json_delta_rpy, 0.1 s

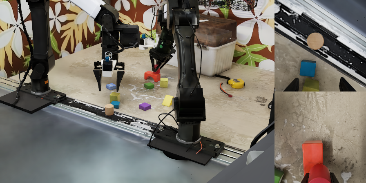R 373 30 52, 5 33 -94, 100 -5 3, 28. L 69 39 71, -31 -17 -94, -54 84 3, 53. Camera -898 -725 592, 76 51 -40, 56 -83 0

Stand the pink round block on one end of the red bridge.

{"right": {"position": {"x": 0.0, "y": -0.3, "z": 0.1}, "rotation": {"roll": 0.1, "pitch": 0.2, "yaw": -0.1}, "grip": 0.18}, "left": {"position": {"x": -4.9, "y": -3.3, "z": -2.2}, "rotation": {"roll": -0.1, "pitch": 0.0, "yaw": -1.6}}}
